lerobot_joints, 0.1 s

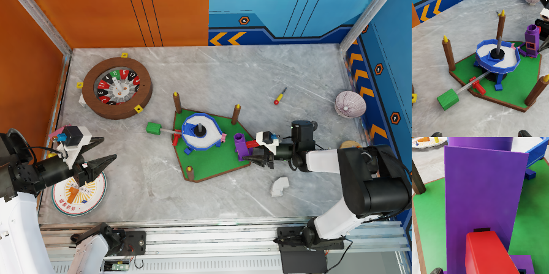R joints 4 105 31 20 -69 -46, 279 -127 53, 14 95 -29, 98 -18 -9, 44. L joints 28 60 61 -74 62 69, 225 259 271, 54 -71 -45, -79 -61 2, 54. Camera 33 21 837, 36 -1 -93, -3 -100 0
{"right_j1.pos": 4.3, "right_j2.pos": 104.6, "right_j3.pos": 30.7, "right_j4.pos": 20.0, "right_j5.pos": -69.1, "right_j6.pos": -45.6, "right_grip.pos": 48, "left_j1.pos": 28.0, "left_j2.pos": 59.9, "left_j3.pos": 60.9, "left_j4.pos": -74.0, "left_j5.pos": 62.3, "left_j6.pos": 69.5, "left_grip.pos": 58}

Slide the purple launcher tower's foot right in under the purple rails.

{"right_j1.pos": 3.6, "right_j2.pos": 104.9, "right_j3.pos": 32.1, "right_j4.pos": 22.1, "right_j5.pos": -65.0, "right_j6.pos": -45.8, "right_grip.pos": 42, "left_j1.pos": 28.0, "left_j2.pos": 59.9, "left_j3.pos": 60.9, "left_j4.pos": -74.0, "left_j5.pos": 62.3, "left_j6.pos": 69.5, "left_grip.pos": 58}
